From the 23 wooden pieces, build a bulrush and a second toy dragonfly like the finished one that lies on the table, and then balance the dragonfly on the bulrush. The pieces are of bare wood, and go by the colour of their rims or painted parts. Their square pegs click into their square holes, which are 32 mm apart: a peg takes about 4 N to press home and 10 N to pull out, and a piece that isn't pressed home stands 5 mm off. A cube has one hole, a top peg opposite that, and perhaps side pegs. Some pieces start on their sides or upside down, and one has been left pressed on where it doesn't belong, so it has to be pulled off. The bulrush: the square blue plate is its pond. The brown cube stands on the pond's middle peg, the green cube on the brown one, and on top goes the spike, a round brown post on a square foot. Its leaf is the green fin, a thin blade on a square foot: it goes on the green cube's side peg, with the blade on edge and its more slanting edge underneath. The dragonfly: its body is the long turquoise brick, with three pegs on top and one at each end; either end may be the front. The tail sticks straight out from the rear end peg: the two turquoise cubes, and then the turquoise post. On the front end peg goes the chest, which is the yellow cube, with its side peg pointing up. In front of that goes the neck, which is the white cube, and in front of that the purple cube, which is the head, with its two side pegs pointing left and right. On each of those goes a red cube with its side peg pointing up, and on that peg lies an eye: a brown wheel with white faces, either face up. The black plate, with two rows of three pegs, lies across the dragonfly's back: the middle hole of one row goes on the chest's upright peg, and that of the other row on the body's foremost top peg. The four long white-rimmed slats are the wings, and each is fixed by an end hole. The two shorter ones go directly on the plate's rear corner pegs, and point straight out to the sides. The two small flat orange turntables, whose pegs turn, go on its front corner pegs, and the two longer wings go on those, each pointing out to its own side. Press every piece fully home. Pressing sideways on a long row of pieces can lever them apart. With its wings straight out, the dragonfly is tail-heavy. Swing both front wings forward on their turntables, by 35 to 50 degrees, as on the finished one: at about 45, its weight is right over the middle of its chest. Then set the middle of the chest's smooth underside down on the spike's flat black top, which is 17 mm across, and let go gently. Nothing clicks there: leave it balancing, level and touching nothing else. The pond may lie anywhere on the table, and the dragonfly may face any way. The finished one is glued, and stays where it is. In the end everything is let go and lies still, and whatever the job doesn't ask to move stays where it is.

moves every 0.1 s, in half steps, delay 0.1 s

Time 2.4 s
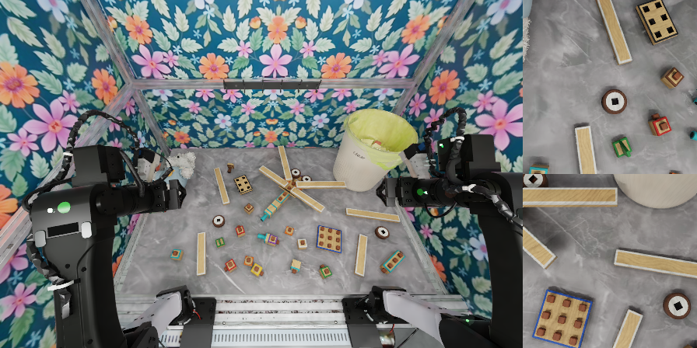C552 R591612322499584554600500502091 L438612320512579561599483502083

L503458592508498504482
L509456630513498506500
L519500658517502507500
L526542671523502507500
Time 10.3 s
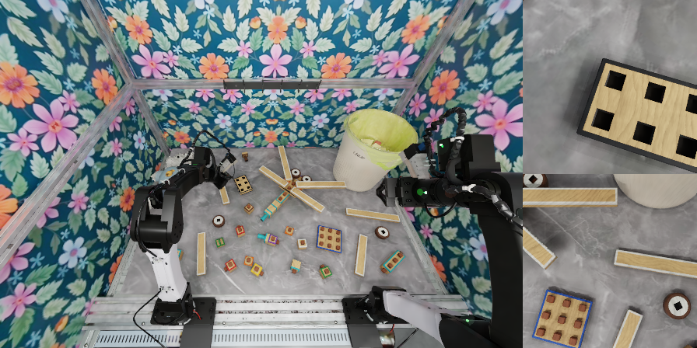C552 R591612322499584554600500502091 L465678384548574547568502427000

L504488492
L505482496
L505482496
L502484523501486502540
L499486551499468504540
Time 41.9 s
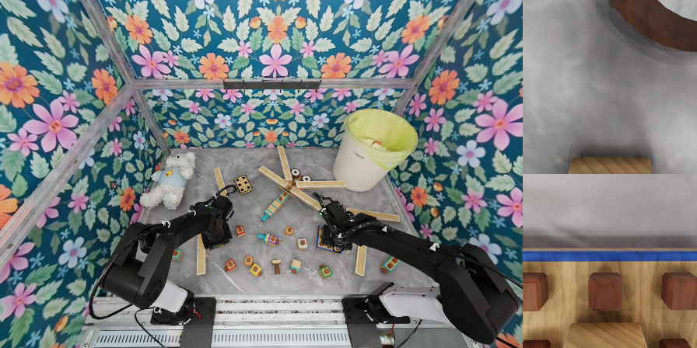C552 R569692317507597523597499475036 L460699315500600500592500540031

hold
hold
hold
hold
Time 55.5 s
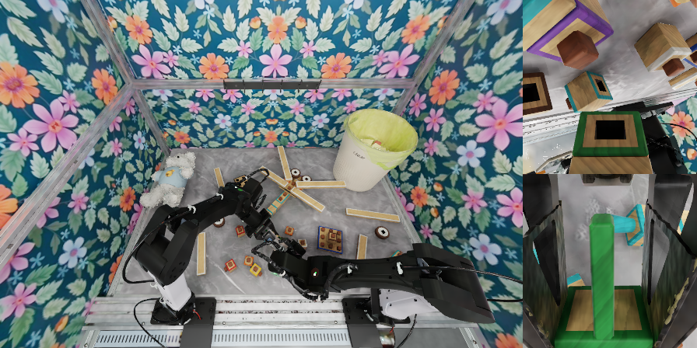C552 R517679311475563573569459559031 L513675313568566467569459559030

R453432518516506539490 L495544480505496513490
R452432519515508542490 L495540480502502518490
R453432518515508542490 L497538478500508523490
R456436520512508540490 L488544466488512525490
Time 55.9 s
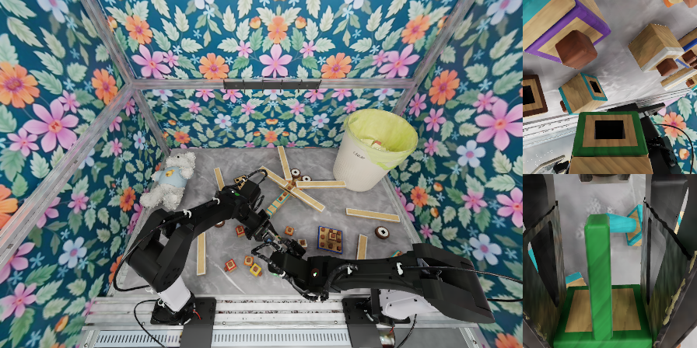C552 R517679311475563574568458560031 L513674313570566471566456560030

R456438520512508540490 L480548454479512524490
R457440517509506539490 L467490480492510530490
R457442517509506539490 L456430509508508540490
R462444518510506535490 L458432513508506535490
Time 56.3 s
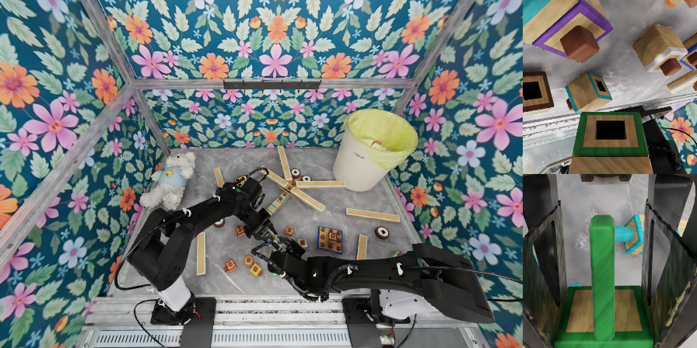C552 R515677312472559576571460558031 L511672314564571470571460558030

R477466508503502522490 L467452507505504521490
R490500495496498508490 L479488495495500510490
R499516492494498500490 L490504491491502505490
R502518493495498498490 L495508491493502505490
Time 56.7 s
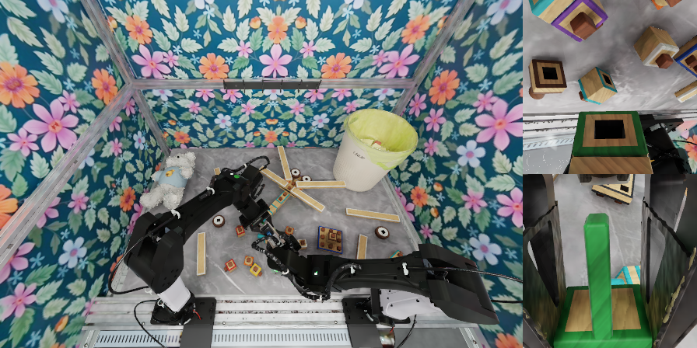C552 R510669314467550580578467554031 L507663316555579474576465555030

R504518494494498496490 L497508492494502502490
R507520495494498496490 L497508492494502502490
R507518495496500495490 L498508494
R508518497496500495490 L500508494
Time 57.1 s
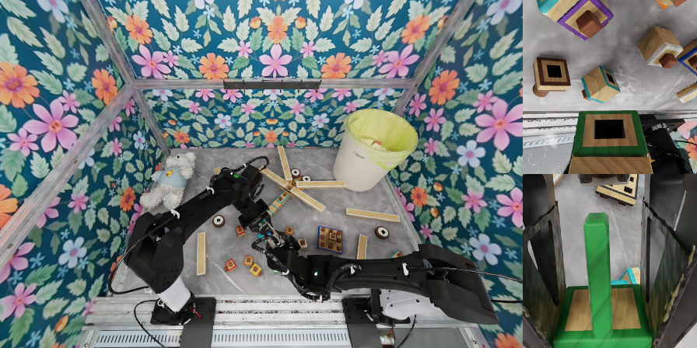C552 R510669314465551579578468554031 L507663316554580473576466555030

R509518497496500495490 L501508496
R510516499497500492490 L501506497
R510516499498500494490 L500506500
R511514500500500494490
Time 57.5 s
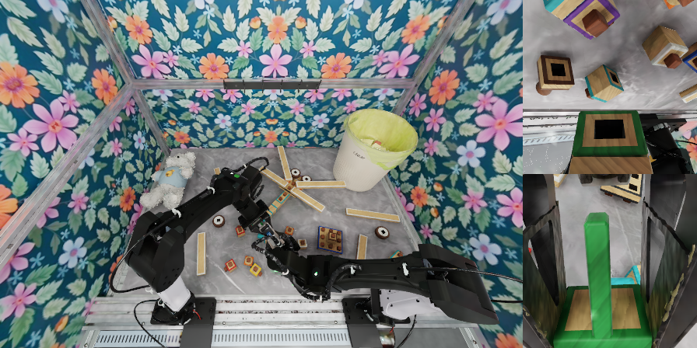C552 R510669313465552578578470555031 L506664315554579472576468556030

R509512501500500494490
R509510501500500494490
R506508500
R506508500
R506508498
R506508500
R506508500
R506508500
R506508498
R506508498
R506508498
R506508500
R506508500 L500498500502500499521
R506508498 L500498500502500499521
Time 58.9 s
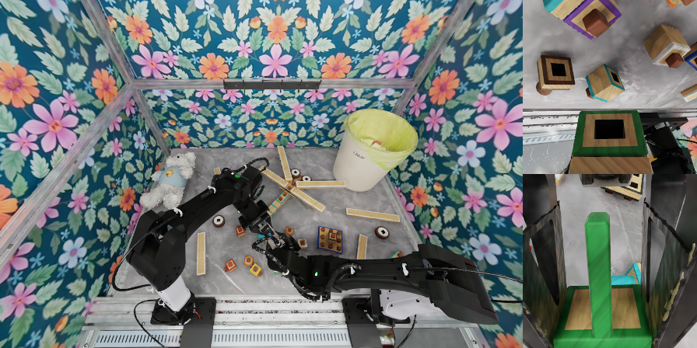C552 R510670313465552578578470555031 L507664315554579471577468555031

R506508498 L500498500500500500519
R509516495497498491490 L502496499
R508520493496496489490 L504494499
R507520491496496489490 L504494499
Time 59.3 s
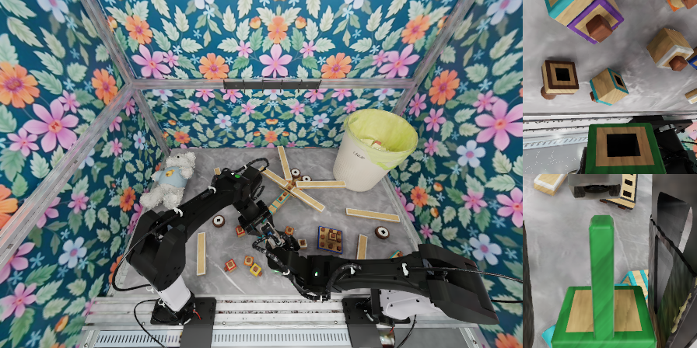C552 R509668314465549580579470553031 L506665315553580471578468554050

R506518494497496491490 L504494499
R506516494495498491490 L504494499
R509516495495498491490 L504494501
R509516495495500493490 L503494501
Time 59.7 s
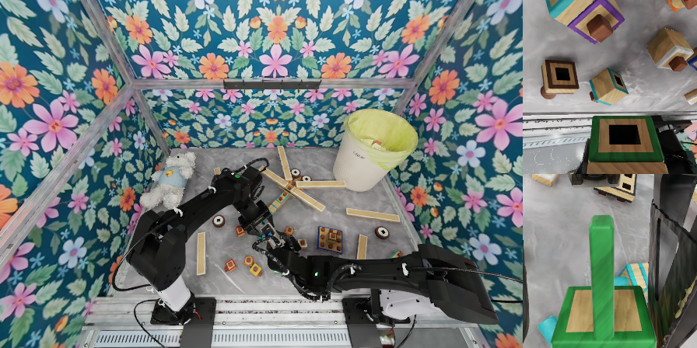C552 R511670314467551579578468554031 L506665315553580471578468554050

R519510483493504492490 L503494501
R532504470490508489490 L504494501
R543488453483512487490 L504496501
R547466439479514488490 L503496501
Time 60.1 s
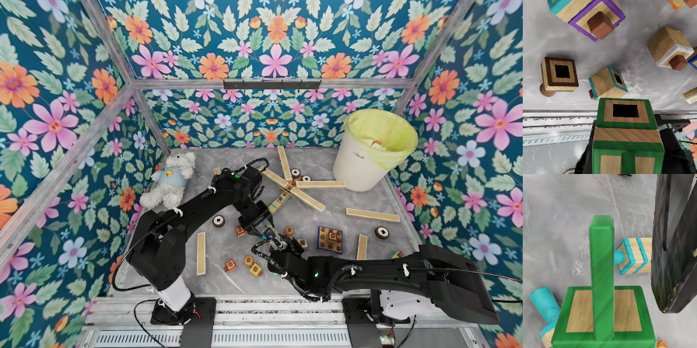C552 R515673311472557577576465554031 L506664315553580471577469555050

R566448454468522492490 L501496502
R594450471455530492490
R626468492438544492490
R647486502423554493490
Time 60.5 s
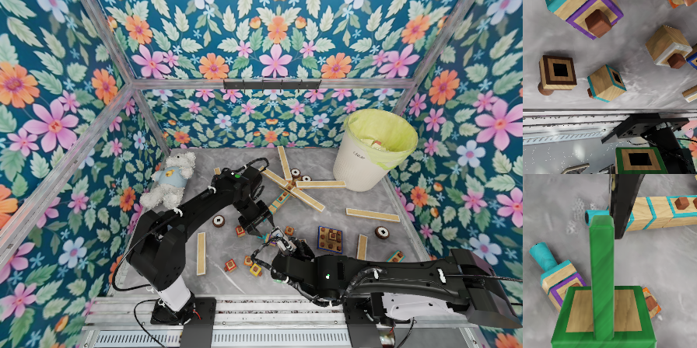C552 R523666305480569569580471552031 L506664315554579471577468555050

R650496505416564497490
R642498501414566503490
R628496498420566509490
R614492498426562513490
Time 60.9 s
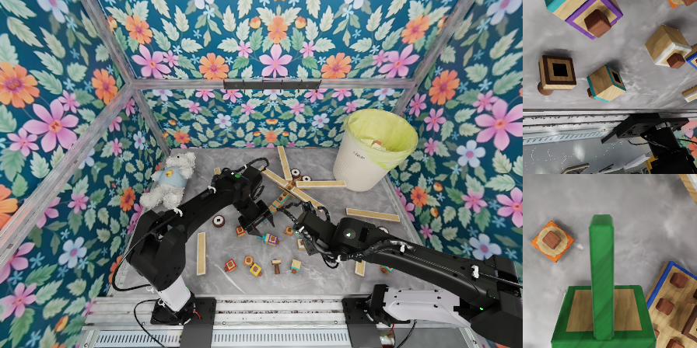C552 R547663313501590543595486526031 L506664315554579471577468555050

R604498506436560518490
R598502519443560520490
R560538515455550518490
R520570508465538516490
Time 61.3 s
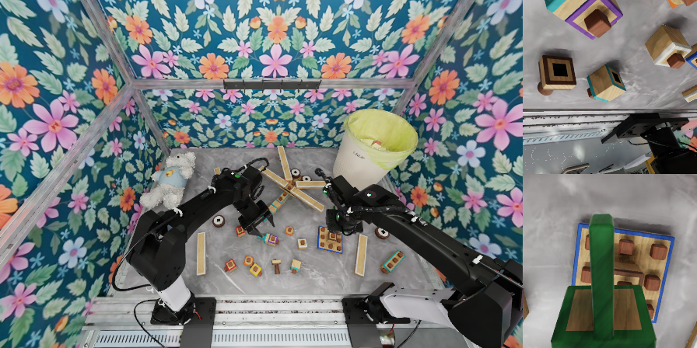C552 R568663319506599515599496487031 L506664315554579471577468555050

R491580493473520514490
R489576487480514509490
R490550491487510507490
R492532494493506505490
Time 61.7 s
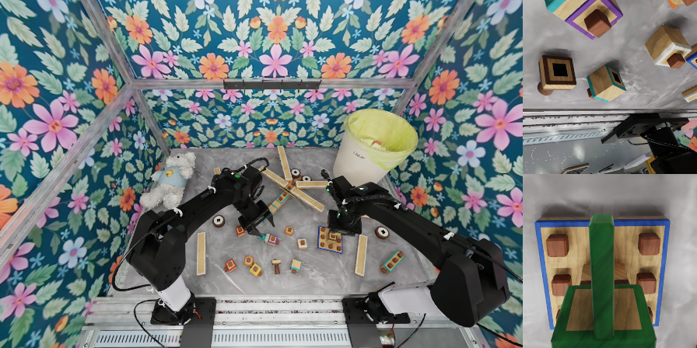C552 R570674318503600500597497477031 L506664315554579471577468555050

R492518496495504504490
R494512496497502503490
R496508495
R498506494494502502490
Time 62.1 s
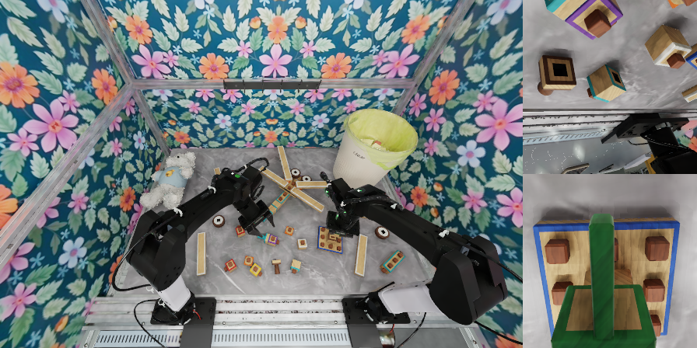C552 R569677318502600500597498476031 L506664315554579471577468555050

R497504492494502502490
R497504492494502502490
R498504494
R499504496
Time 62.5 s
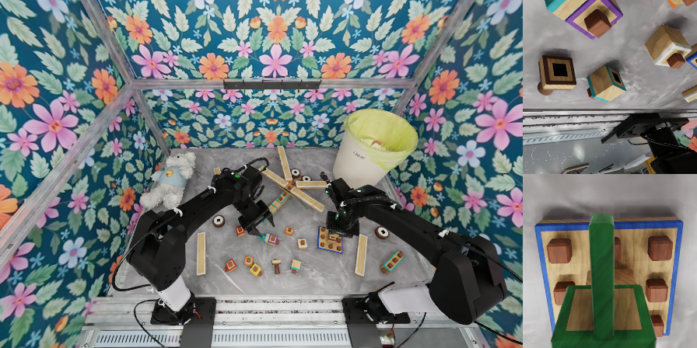C552 R569677318501600500597499475031 L506664315554579471577468555050

hold
hold
hold
hold
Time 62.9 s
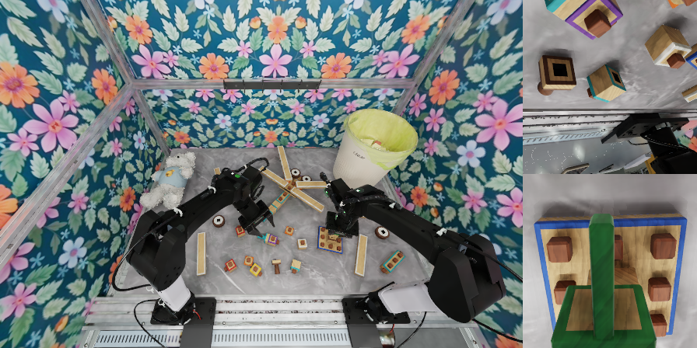C552 R568678317500600498597499475031 L506664315554579471577468555050

R505504496507498502490
R508508493513496506490
R508506493513496506490
R501492504513496506490
R496492508508494504490
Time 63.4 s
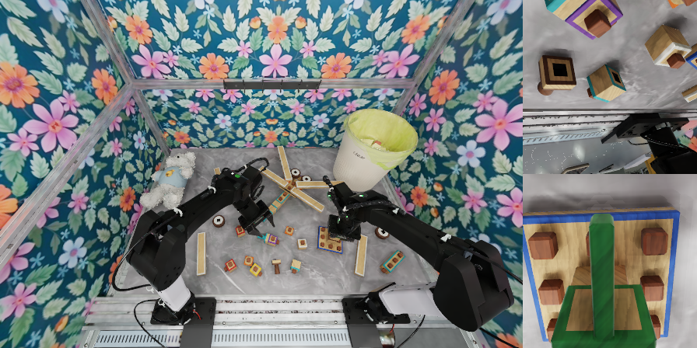C552 R570679315499600500596501474031 L506664315554579471577468555050

R496494508505494502490
R498494505505494502490
R498494505504494501490
R498494505504496501490
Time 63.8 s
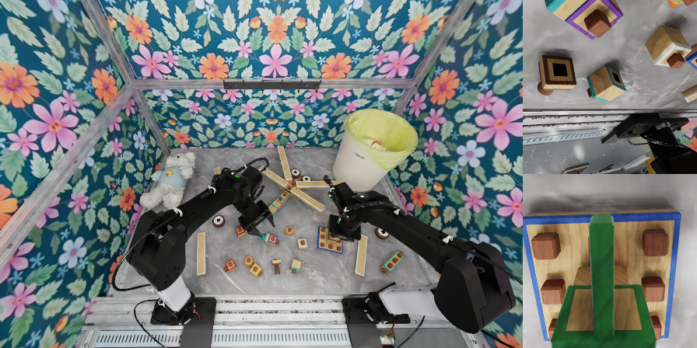C552 R570679316499600501597502474031 L506664315554579471577468555050

R499494503
R499494503
R501496502
hold
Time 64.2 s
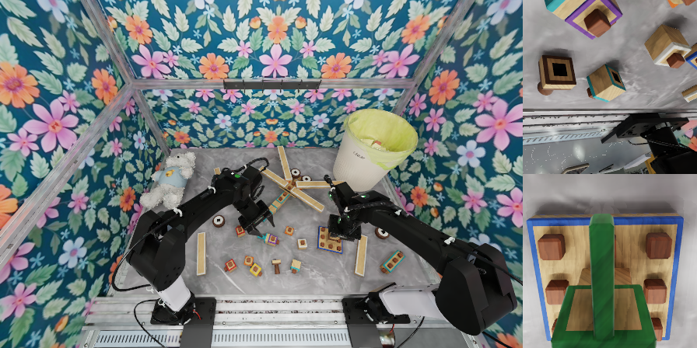C552 R570679316498600502597503476031 L506664315554579471577468555050

hold
hold
R499502503
R499502503
R499502503
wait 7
R500510500495500498490
R501518497490500497490
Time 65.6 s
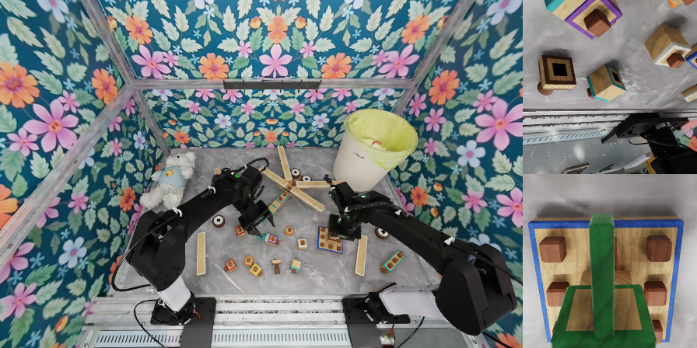C552 R570679316498600503597503476031 L506664315554579471577468555050

R501518497490500497490
R501514497493500498490
R501504497
R501504497
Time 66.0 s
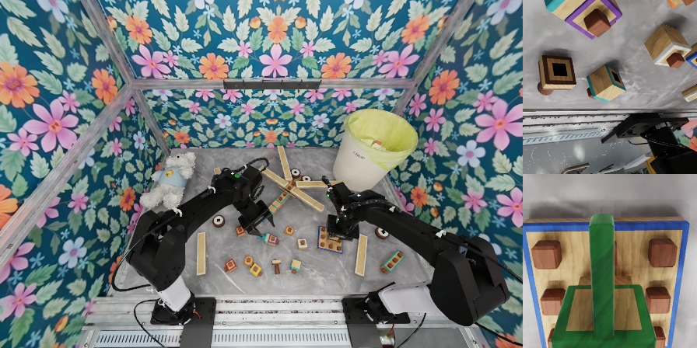C552 R570681317499600500597500476031 L506664315554579471577468555050

R501504496
R499504496
R501504496
R501504496
R501504496
R499504496
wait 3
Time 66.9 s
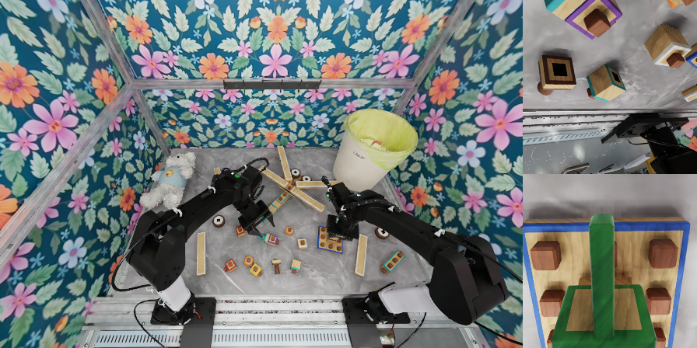C552 R570682317500600499597500476031 L506664315554579471577468555050

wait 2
R502508495496498499490
R504518492491498499490
R506522487489498500490
R507522483489498498490
R506522481489498498490
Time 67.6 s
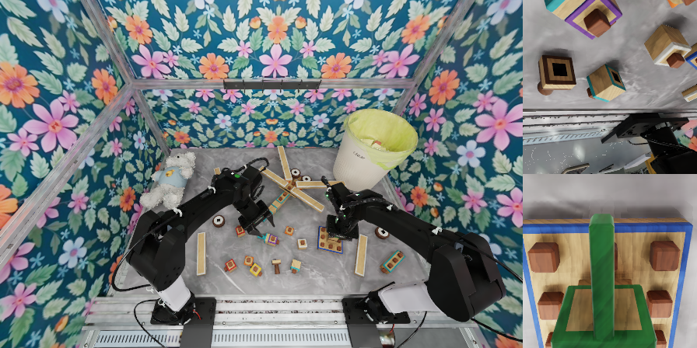C552 R570682317500600498597500476031 L506664315554579471577468555050

R507522483490500497490
R502512493496500499490
R499504503501500502490
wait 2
R499504498
R501504497
R501504497
hold
R501504497
R502504499
R502504499
R502504499
R502504499
R502504499
R502504499
R502504499500498500514
R502504499500498500506
R502504499500500500505
hold
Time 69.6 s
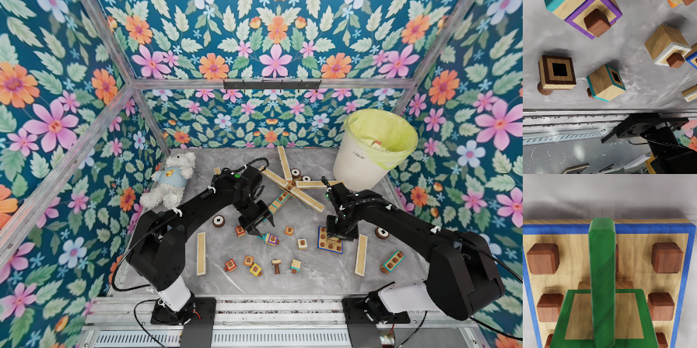C552 R570683317499600497597500476038 L506664315554579471577468555050

R500496500
R500496500
R500496500
R500494500
R500494500
R500494500
R500496500
R500496500
hold
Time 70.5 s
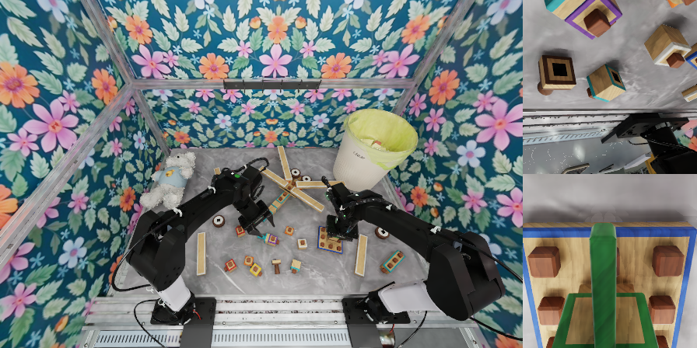C552 R570683317499600498597501476037 L506664315554579471577468555050

hold
hold
hold
R502500493497500499521 L484486497498504501500
R504500488495500498521 L468470494497506503500
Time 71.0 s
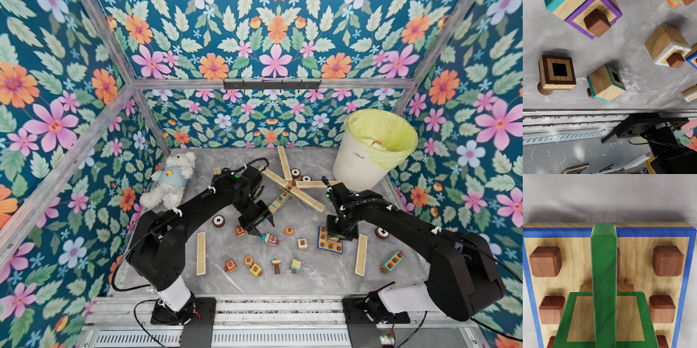C552 R570683317499600498597501476041 L506664315554579471577468555050

R509476482492502494512 L450462522502506499500
R514454478491504493500 L437462550509506497500
R490424497502510489500 L430502554506502498500
R464406519516514484500 L430544541
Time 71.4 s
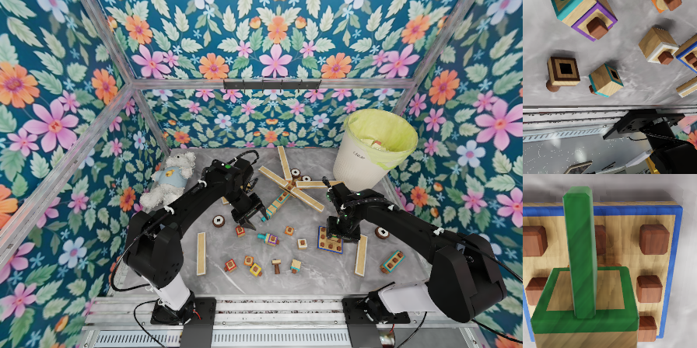C552 R571680315501600495597498476057 L499658321555579475577464553050

R423432510524510472500 L444570522489502506500
R397468489527508463500 L457574511487502505500
R386506466534506458500 L472554505489502504500
R386520464545508459500 L480540505492502503500
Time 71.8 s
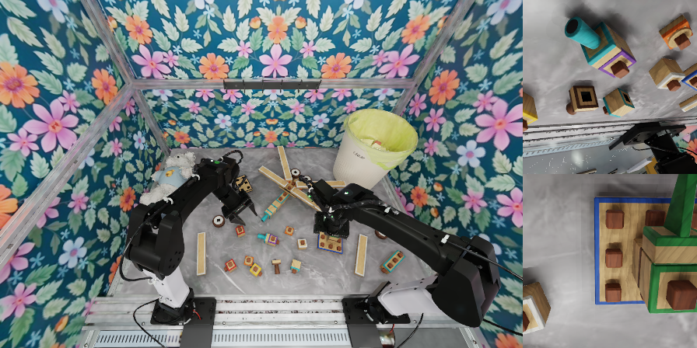C552 R555670314510599507598492480057 L491664325555579474576465555050

R382516461565504473500 L488528502494502502500
R374508461580500487500 L491524499494502502500
R369510440587490508500 L495524498494502502500
R364516425588482522500 L495524498492500503500
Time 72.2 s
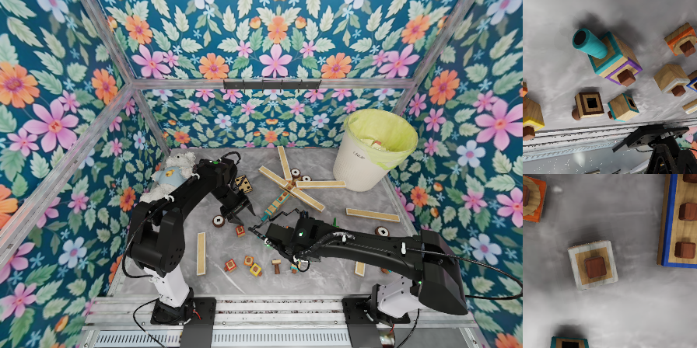C552 R535674301522592533597481487057 L489665326555579474577465554050

R381524419574478531500 L495524498492500503500
R401534422560478532500 L494522496492500503500
R440538462542488523500 L495518498492500503500
R466538495529496517500 L496510499
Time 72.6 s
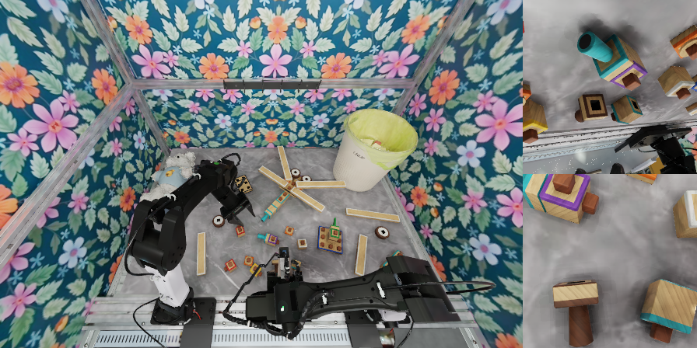C552 R518679284504578562600494502057 L489667326554579472577466554050

R488530519520502510500 L497504499
R497522527517504505500
R495514523513504502500
R496510520511504500500
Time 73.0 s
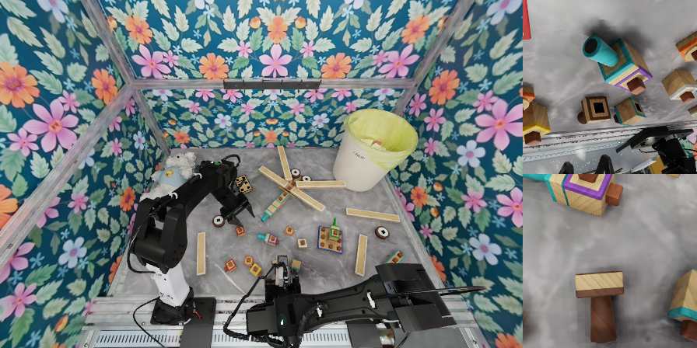C552 R516683283498575567600499503057 L489669326554579471577467555050

R498508513510502499500
R500508513509502497500
R501508510509500497500
R502508512509500497500
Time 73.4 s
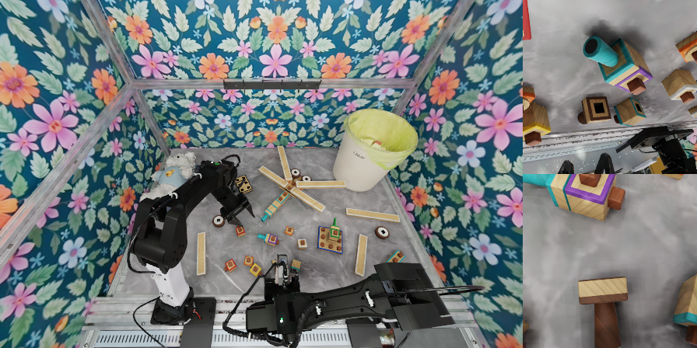C552 R515683284498574567600501502057 L489669326554579471577467555050

R501506510509500497500
R500502506506500498500
R499500504
hold
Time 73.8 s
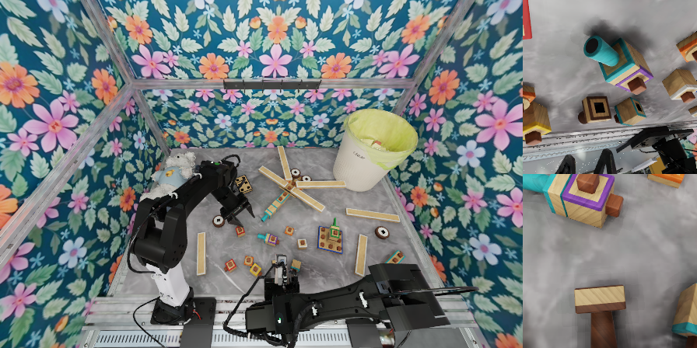C552 R516684285499572570600499502057 L489669326554579471577468555050

hold
hold
hold
R485510505502492506500
R470520511502484512500
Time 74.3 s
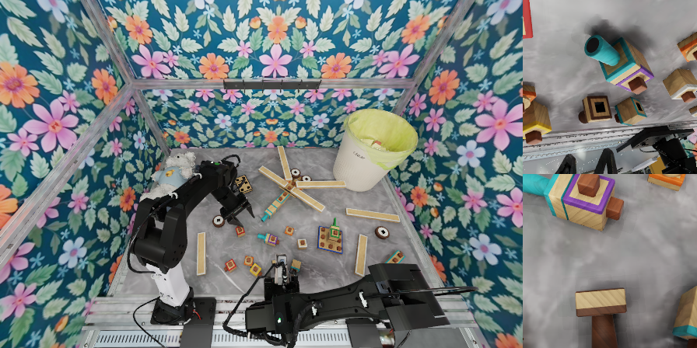C552 R515684286499571570600499502057 L489669326554579470577468555050

R479538524503482508500
R487548536503484501500
R487540534501488502500
R484534527499492503500
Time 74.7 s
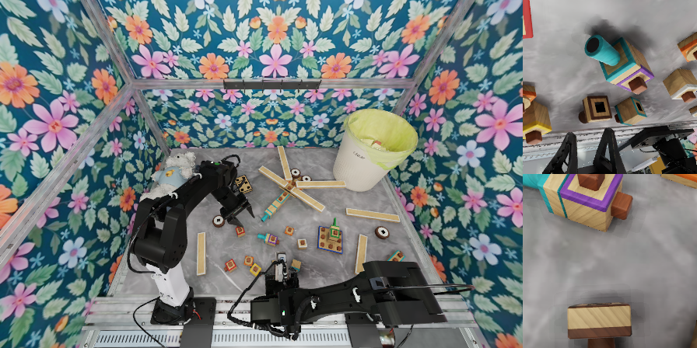C552 R516691290495570571600500507057 L489669326554579470577468555050

R483526519499492503500
R488522513498494501500
R491516510499494498500
R494510506501496497500
